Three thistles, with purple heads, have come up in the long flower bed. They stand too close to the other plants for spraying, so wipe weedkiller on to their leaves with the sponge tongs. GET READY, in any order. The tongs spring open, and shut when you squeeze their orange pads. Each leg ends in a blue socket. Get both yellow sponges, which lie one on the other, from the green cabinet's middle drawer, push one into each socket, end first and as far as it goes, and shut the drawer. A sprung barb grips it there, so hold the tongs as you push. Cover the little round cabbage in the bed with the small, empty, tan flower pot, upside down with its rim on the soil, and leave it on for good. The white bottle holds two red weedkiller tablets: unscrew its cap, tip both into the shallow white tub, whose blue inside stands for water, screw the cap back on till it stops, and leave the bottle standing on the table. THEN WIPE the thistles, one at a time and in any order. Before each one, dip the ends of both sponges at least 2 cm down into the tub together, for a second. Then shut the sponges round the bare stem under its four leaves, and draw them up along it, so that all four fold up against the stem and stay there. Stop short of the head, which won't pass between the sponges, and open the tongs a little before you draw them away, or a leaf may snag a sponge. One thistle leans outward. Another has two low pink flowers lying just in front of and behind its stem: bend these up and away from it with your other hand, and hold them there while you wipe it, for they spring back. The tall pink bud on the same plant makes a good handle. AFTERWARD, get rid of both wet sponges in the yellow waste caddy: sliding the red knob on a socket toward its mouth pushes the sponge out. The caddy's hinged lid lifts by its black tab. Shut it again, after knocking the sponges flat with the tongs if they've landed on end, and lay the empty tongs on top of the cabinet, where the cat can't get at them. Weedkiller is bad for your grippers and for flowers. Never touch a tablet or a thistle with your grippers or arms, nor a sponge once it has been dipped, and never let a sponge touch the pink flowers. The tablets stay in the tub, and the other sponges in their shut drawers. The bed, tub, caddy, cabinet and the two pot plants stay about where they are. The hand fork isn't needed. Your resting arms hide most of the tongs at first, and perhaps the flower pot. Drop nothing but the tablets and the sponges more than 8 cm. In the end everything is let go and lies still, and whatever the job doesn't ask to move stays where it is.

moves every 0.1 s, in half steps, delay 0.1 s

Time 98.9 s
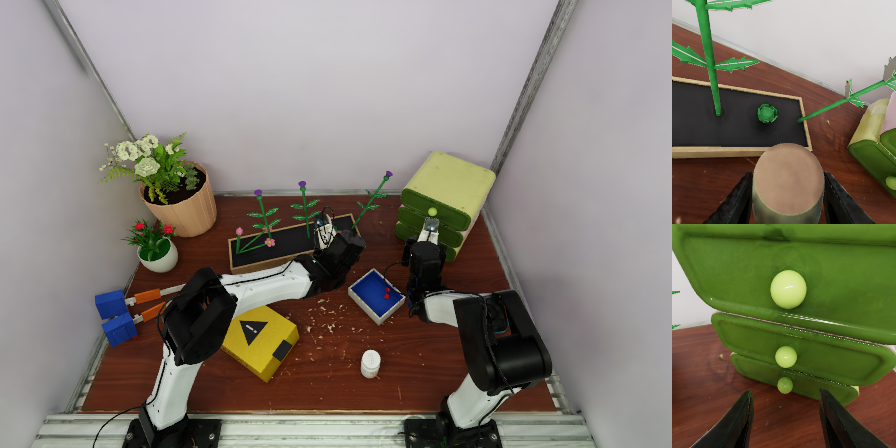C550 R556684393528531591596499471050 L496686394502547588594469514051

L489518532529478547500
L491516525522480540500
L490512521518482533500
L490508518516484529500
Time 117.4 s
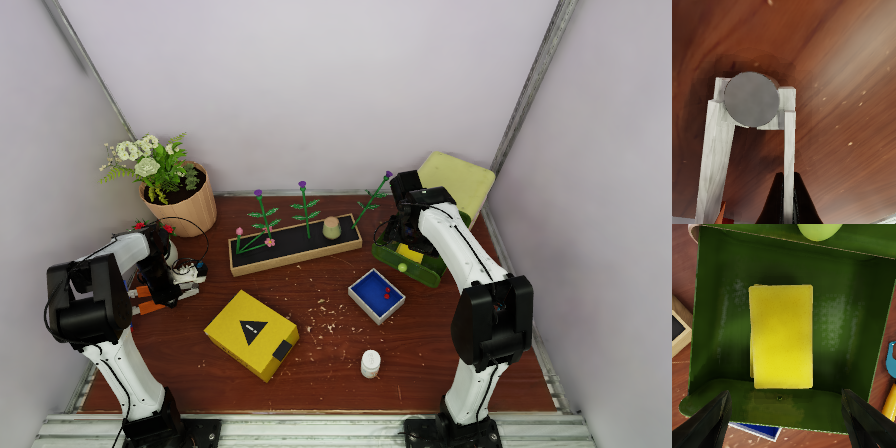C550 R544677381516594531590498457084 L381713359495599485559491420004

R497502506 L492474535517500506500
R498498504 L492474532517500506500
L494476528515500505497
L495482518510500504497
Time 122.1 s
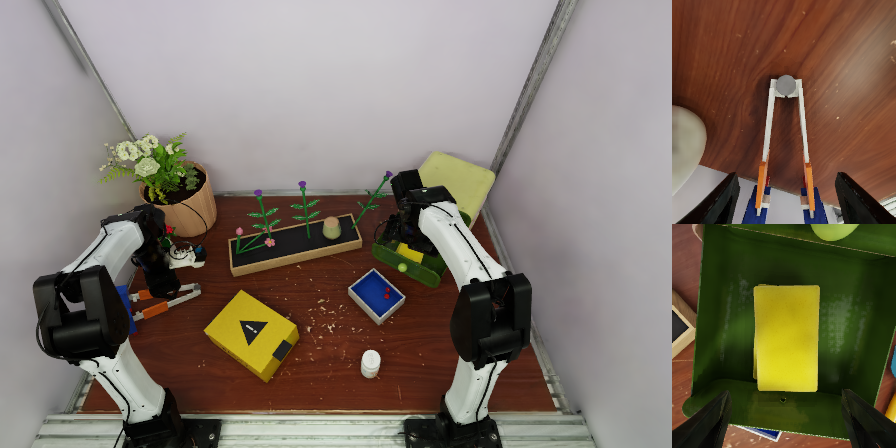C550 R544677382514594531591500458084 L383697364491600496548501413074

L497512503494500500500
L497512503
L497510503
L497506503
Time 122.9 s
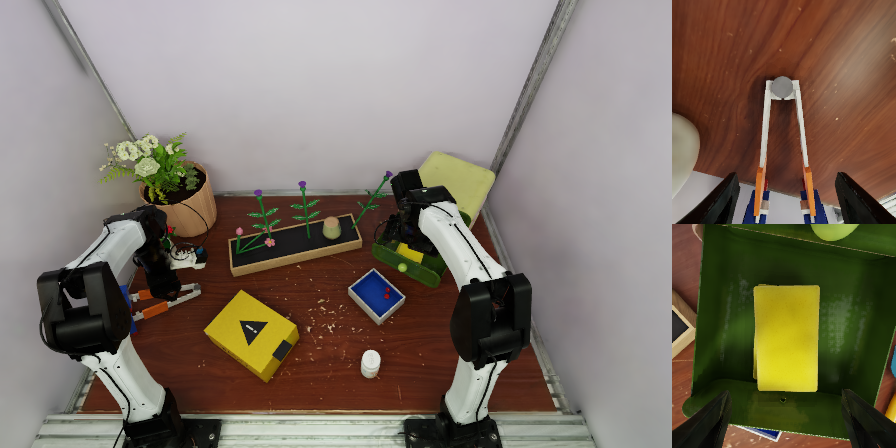C550 R544677382514594531591500458084 L383698364492599494548499412074

hold
L496518498500500500492
L496534498500498500492
L494544497
L496548496
L496536498
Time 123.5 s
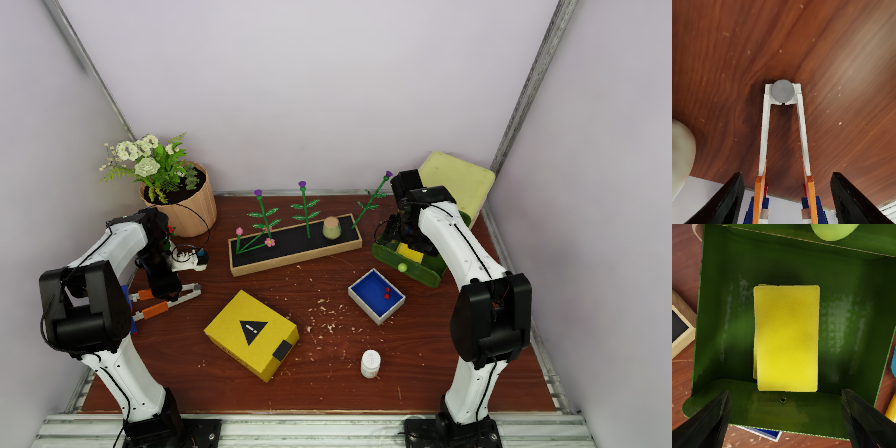C550 R544677382514594531591500458084 L383702364492599493548498412067

L494530500
L494526500
L494528497500498500500
L493530496
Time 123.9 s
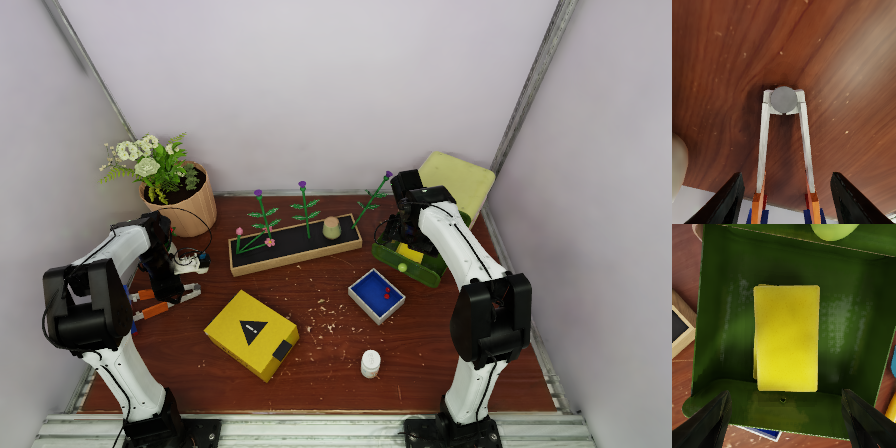C550 R544677382514594531591500458084 L383705365492600494548499412067

L493526493
L493524493
L493524493
L494520494
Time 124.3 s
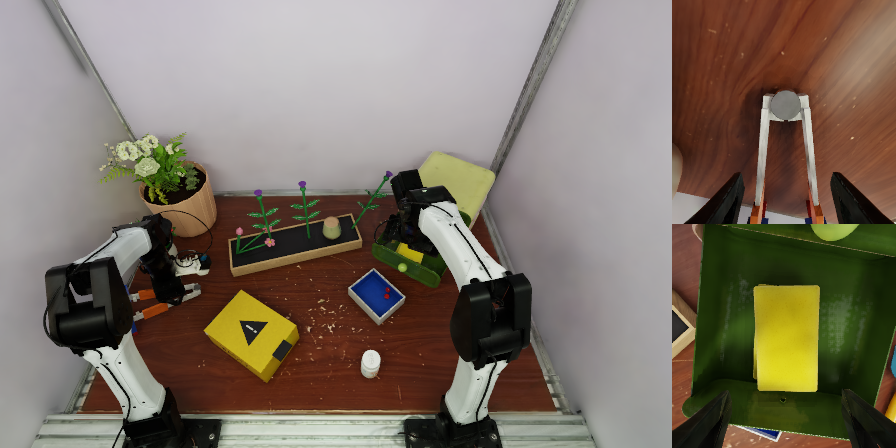C550 R544677382514594531591500458084 L383707365492600494548499413067

L496518493
L496514493
L497512491
L496512490499498499460
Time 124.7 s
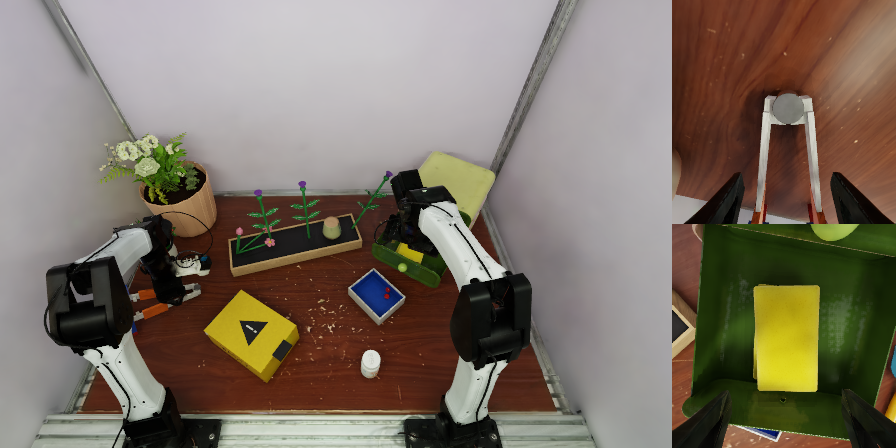C550 R544677382514594531591500458084 L383708365492600494549499413067

L497510491499498499460
L497504497500498500460
L502504496500500500469
L500504497500500500471
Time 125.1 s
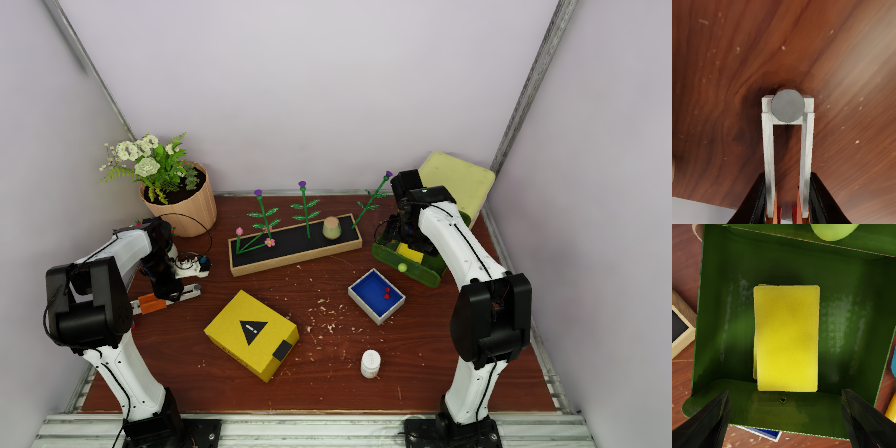C550 R544677382514594531591500458084 L382709364492599494549499413029

L500504497500500500471
L500504497500500500471
L500504497
L500504497
L500504497
L500504497
L500504497
L500504497
L500504497
L500504497
L500504497
L500504497
L500504497
L500504497
L500504497
R503518506 L500504497
R505532509 L500504497
R508542512 L500504497
R507542513 L500504497
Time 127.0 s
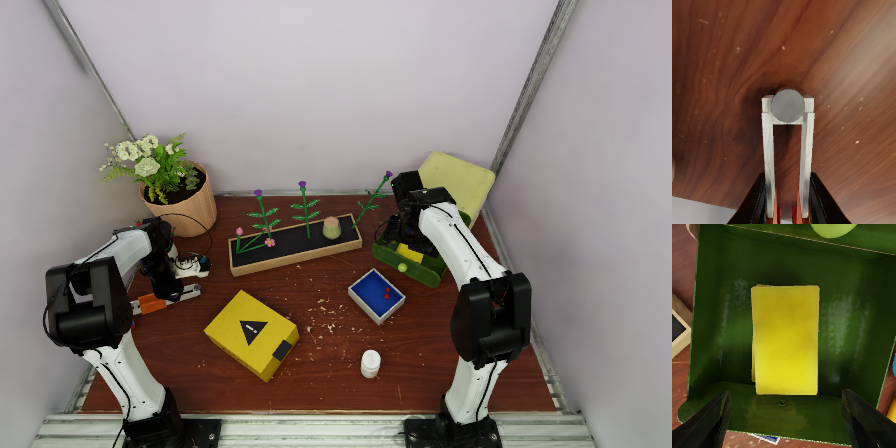C550 R545680382515594530590499457084 L382709364492599494549499413029

R503530514 L500504497
R500522514 L500504497
R498520513 L500504497
R500522511 L500504497
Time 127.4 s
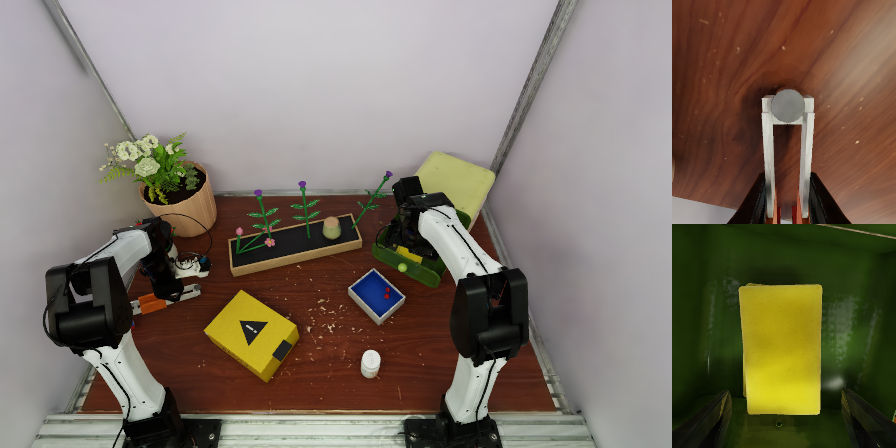C550 R545683383515594530590499457084 L382709364492599494549499413029

R501524510 L500504497
R500520508500500500500 L500504497
R498518507 L500504497
R498516507 L500504497
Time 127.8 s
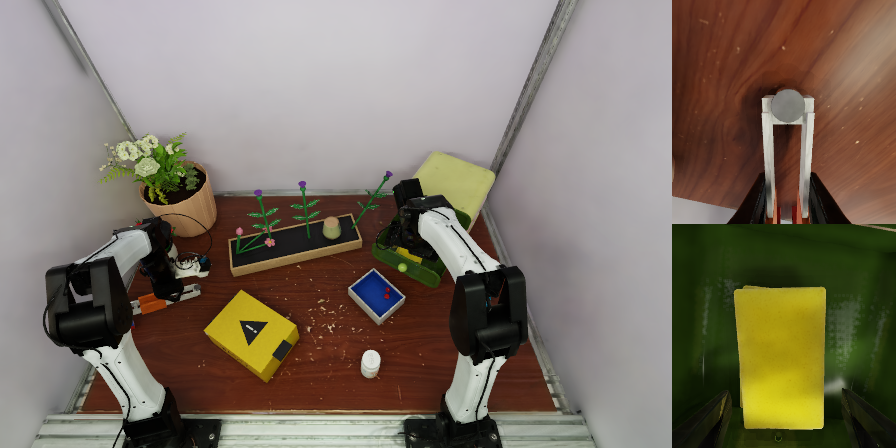C550 R546686384515594529590499457084 L382709364492599494549499413029

R500512506 L500504497
R498510504 L500504497
R500510503 L500504497
R499508501 L500504497
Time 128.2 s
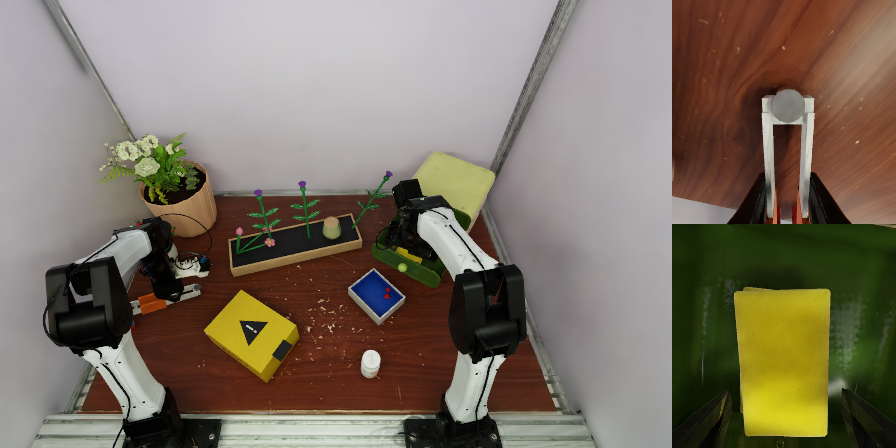C550 R546687385515594530590499457084 L382709364492599494549499413029

R499508501501498501495 L500504497
R499508501501498501495 L500504497
R500506500500498500490 L500504497
R499500501501498501490 L500504497
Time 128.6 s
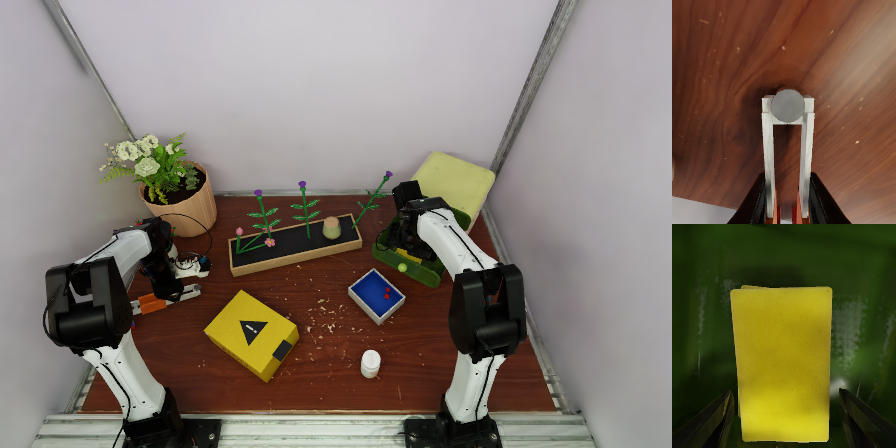C550 R546688385515594530590499457079 L382709364492599494549499413029

R497498503501498501490 L500504497
R499498501501500501490 L500504497
R499500499500500500490 L500504497
R499500499500500500490 L500504497
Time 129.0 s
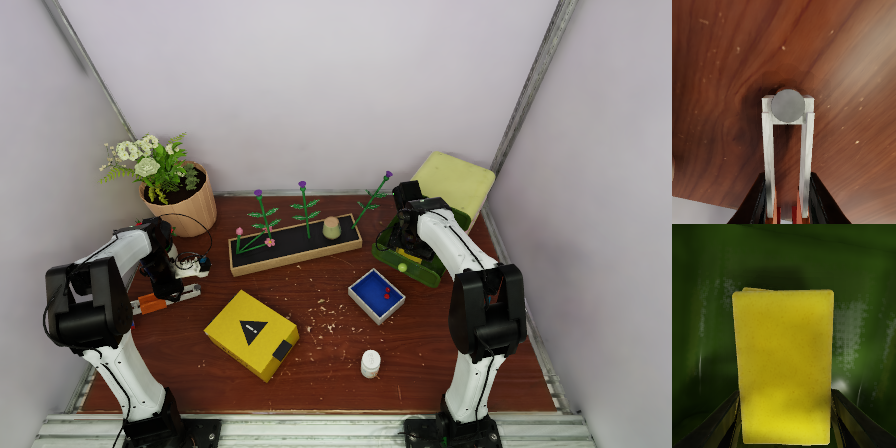C550 R546688385515594531590499457062 L382709364492599494549499413029

R499500499500500500490 L500504497
R499500499500500500490 L500504497
R499500499500500500490 L500504497
R499500499500500500490 L500504497
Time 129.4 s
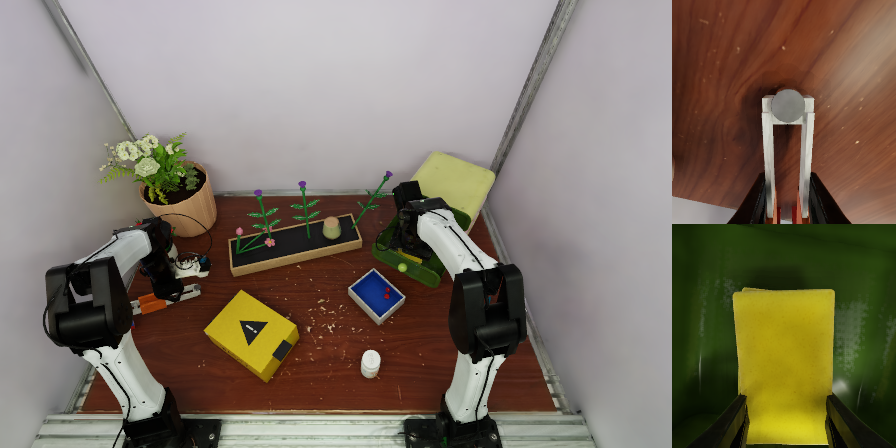C550 R546688385515594531590499457053 L382709364492599494549499413029

R499498499500500500495 L500504497
R499498499500500500495 L500504497
R499498499500500500495 L500504497
R501498499500500500505 L500504497
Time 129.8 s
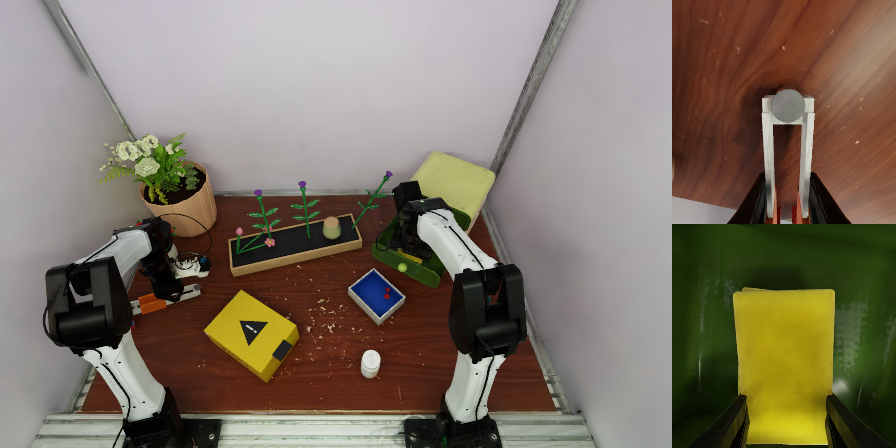C550 R546688385515594531590499457053 L382709364492599494549499413029

L500504497
L500504497
L500504497
L500504497
L500504497
L500504497
L500504497
L500504497
L500504497
L500504497
L500504497
R495472491 L501466499
R489444483 L504428499
R486412480 L515404505510490504490
R485384484 L525388518525478509490
R479392478503484503500 L538382519536468512490
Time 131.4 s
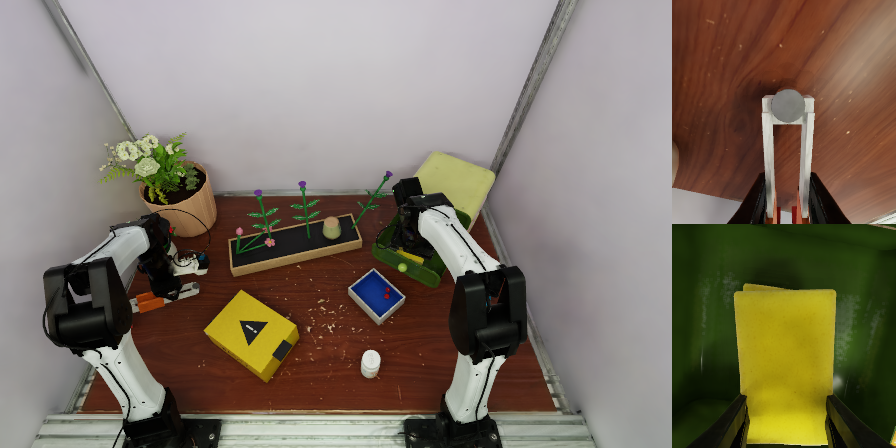C550 R545680384515594529591498458053 L383703364492600495552500415029

R478416466497470503500 L546378519542464512490
R476448451490456501500 L546382517544460511490
R470460451490448501500 L542388512545456510490
R464466454493442504500 L538392505545454507490
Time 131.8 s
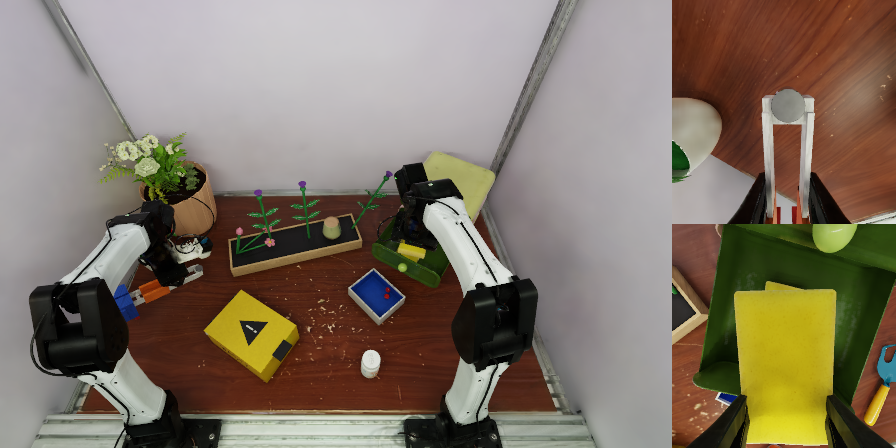C550 R543671378510595528596498472053 L391688367487598512564518425029

R461466457497440506500 L538392502548454504490
R463472455497440506500 L537392498550456500490
R463482455497438506500 L535392499552456497490
R463492455497438506500 L534396498552456494490
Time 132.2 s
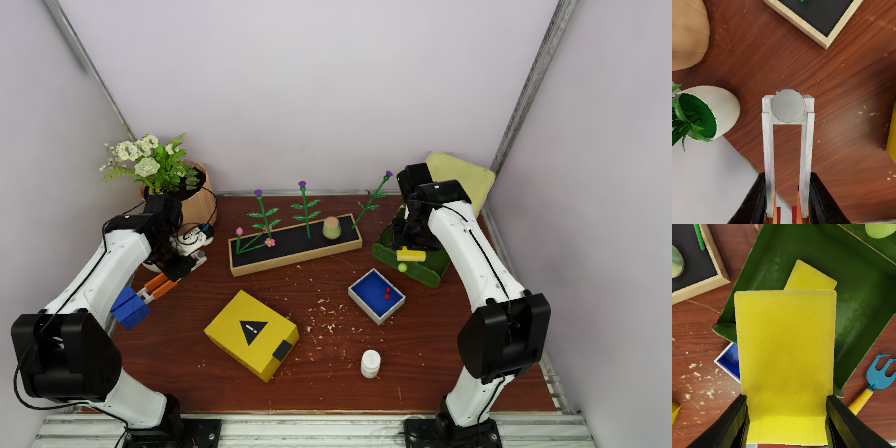C550 R539666371500596528600500499053 L399676366484595527576530442029

R461496454497438506500 L534396501554456490490
R460498455500438506500 L532400502555458486490
R459498457503438509500 L531400504557458484490
R458502459505438509500 L528402503558460480490
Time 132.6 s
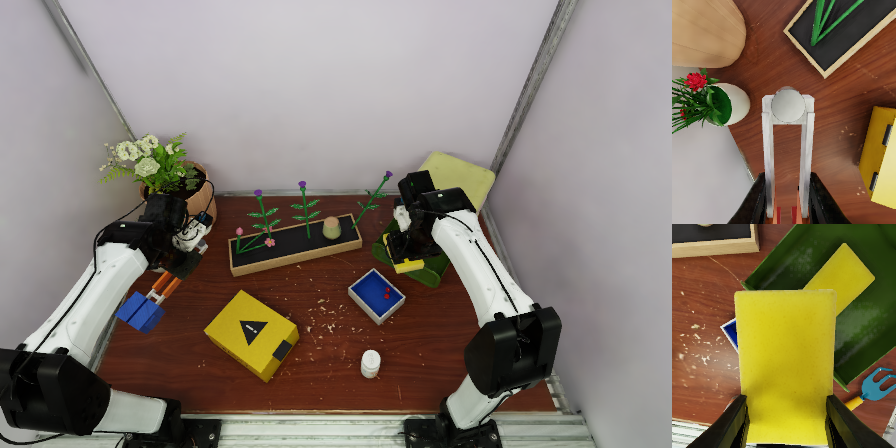C550 R535667365492597524597502524053 L405667364483590541585534460029

R460504464507438510500 L530402505559460477490
R455506468510438510500 L527404508559462472490
R455510471511438512500 L528404509559462469490
R454514469512438513500 L528408512559464466490
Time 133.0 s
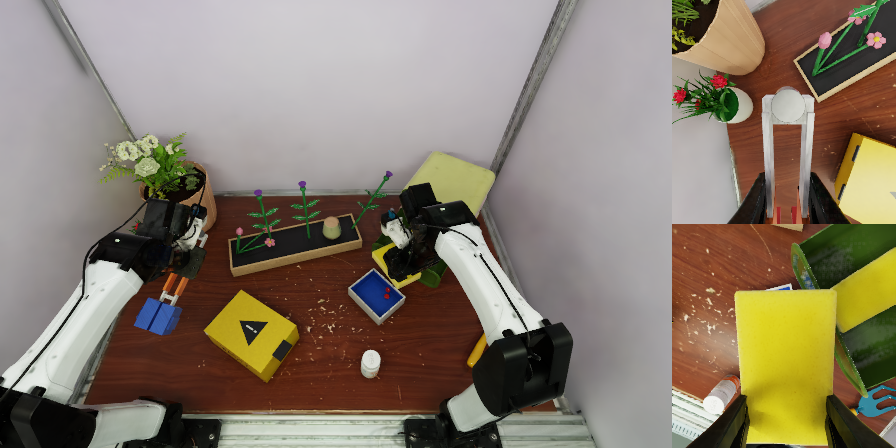C550 R531670356482596520585505553053 L411658362485581556594530482029

R455516471514438514500 L531410515557466465490
R454520472517438515500 L531412518557466462490
R453522473518438516500 L531412521558468459490
R451526472518438516500 L533414523559468455490
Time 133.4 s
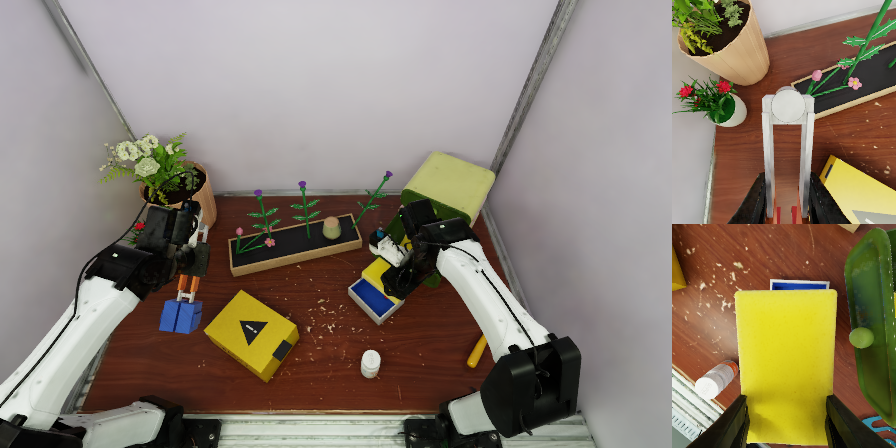C550 R528675350474595517569506572053 L416653362488574566598519496029

R453528473519438517500 L533414526559470452490
R450528476521440519500 L536416529558472450490
R448526480521442519500 L537416531558472448490
R439508497518458516500 L539418532556474443490
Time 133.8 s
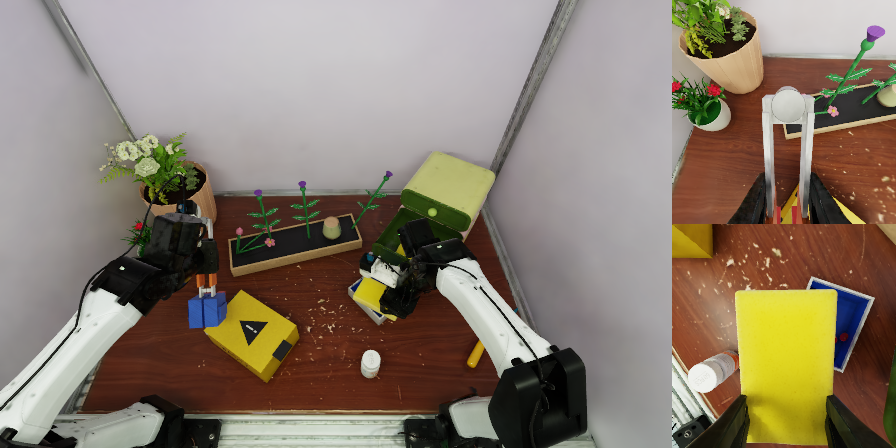C550 R523683342465593512544505590053 L423651364493563577600499510029

R433494511515472513500 L542418532557474440490
R427482522511484512500 L542418532555476439490
R429482527507492510500 L546418534557478438490
R447484526503498509500 L546422534554478435490
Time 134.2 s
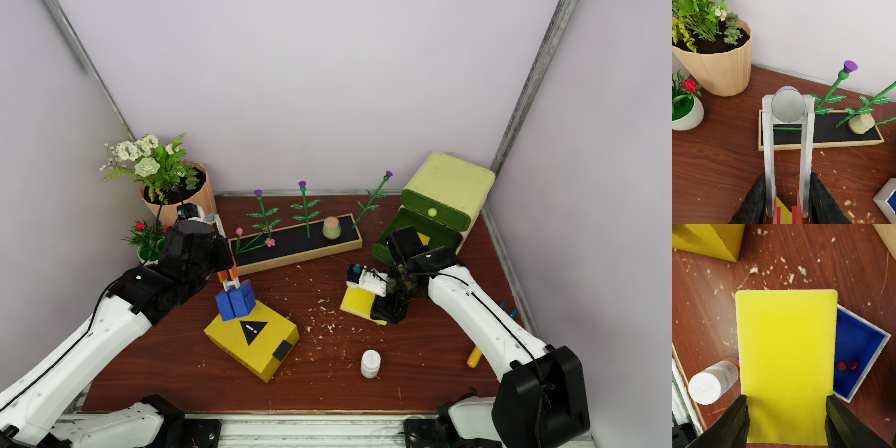C550 R515683342461591511531502595053 L430652367499554584596476517029

R465484525504502507500 L546426534554480432490
R480486519503504506500 L546430534553482430490
R483486517503504506500 L549438534550482430490
R483486517503502506500 L550446532548484429490
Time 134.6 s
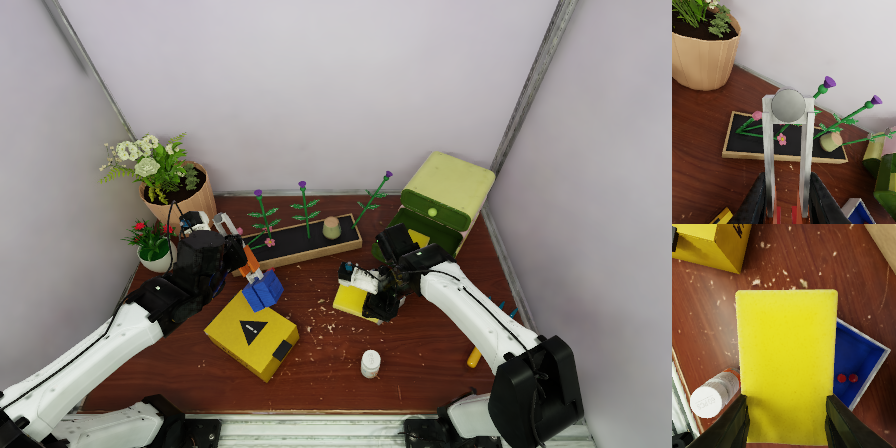C550 R513683343460591512532502595053 L437654370504542590586452518029

R484488515503502506500 L550450529547486428490
R486490514 L545456524547488425490
R490494507 L543456519547488425490
R494496503 L539458512547490422490
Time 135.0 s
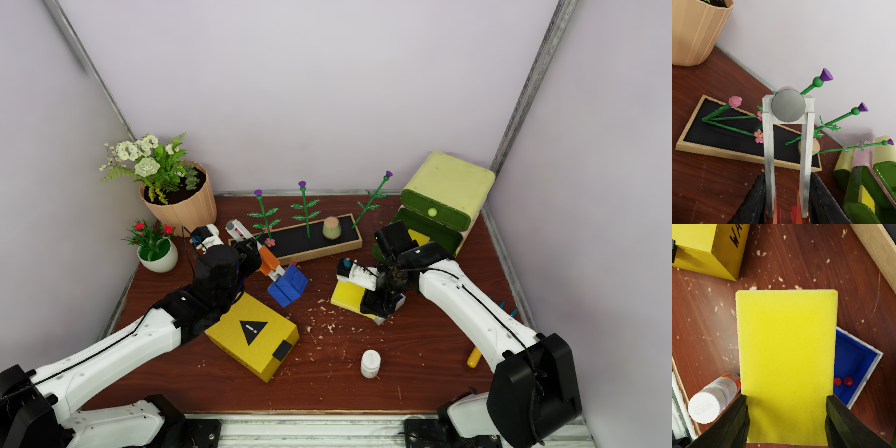C550 R511682345459590514533501594053 L444662372509533594571432517029

R496498498 L535458508546492420490
L525454501546494420490
L520446498544494425490
L516436496543494432490
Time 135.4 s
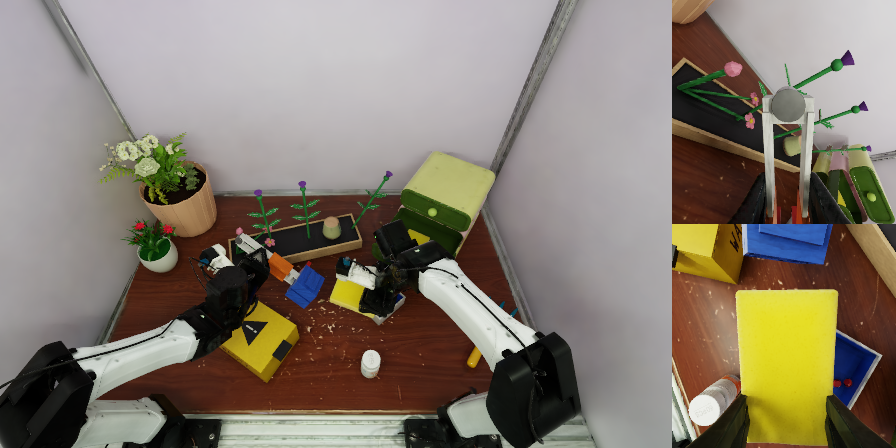C550 R511681345458590514533501594053 L447672371514524596552416513029

L511428495540496440490
L507426496537496446490
L503428494534496451490
L506432494531498457490
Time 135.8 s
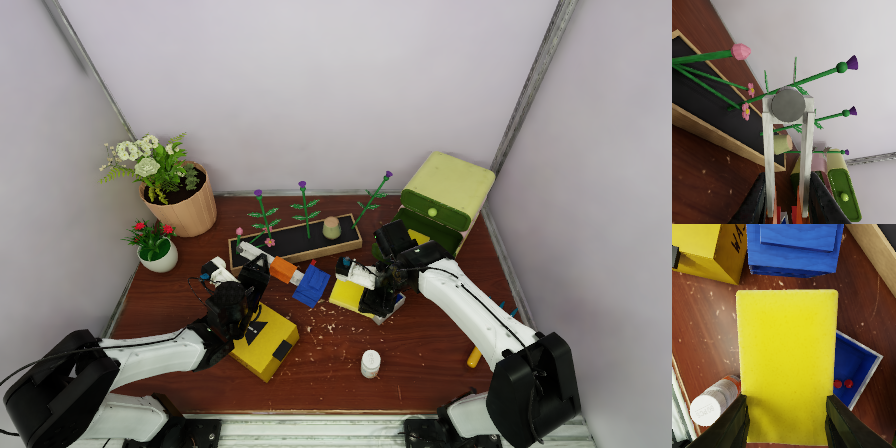C550 R511681345458590513533501594053 L448674369516515598537407508029

L504436493529498461490
L504440493526498464490
L504442493526498464490
L504440496525498468490
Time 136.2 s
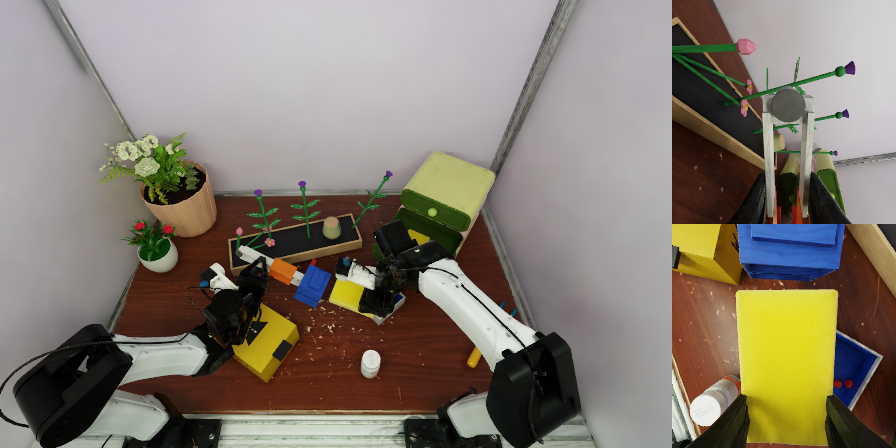C550 R511681345458590513533501594053 L448675368517510598529405505029

L504436499523498472490
L506432500522498474490
L506434500522498476490
L504438502519498479490
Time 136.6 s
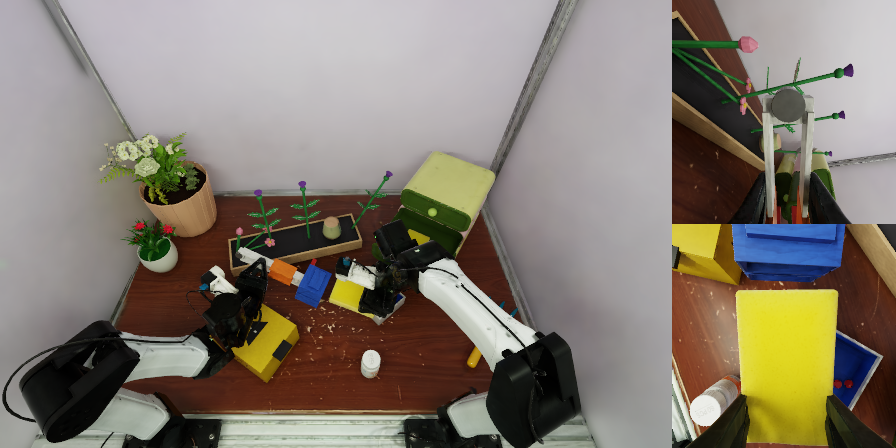C550 R511681345458590513533501594053 L448675368517508598526403503029

L504440502519498479490
L504446502516498482490
L504450502516498485490
L503460503512500489490
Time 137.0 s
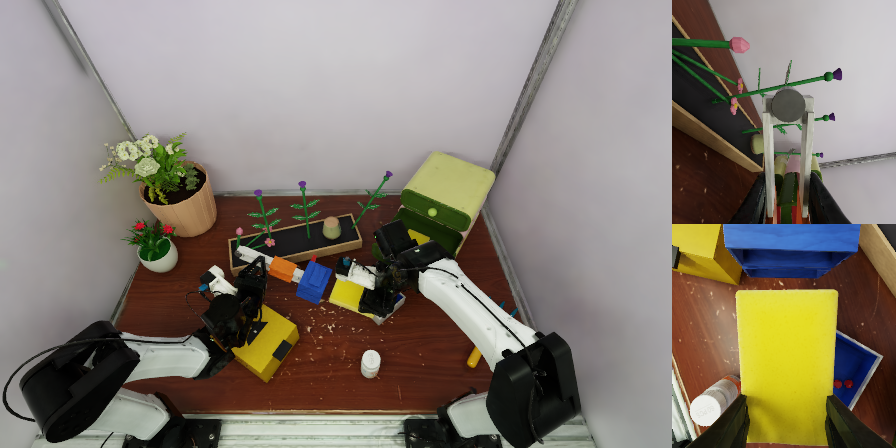C550 R511681345458590513533501594053 L448672367516503599521402499029

L501468504509500492490
L500478503504500496490
L500488500
hold
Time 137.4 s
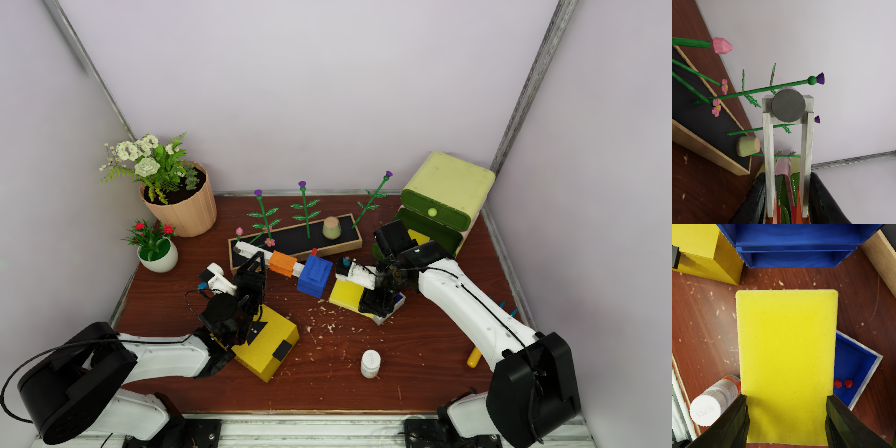C550 R511681345458590513533501594053 L448667368516497599517402495029

L500506500
L501510501
L501510501
L501508501
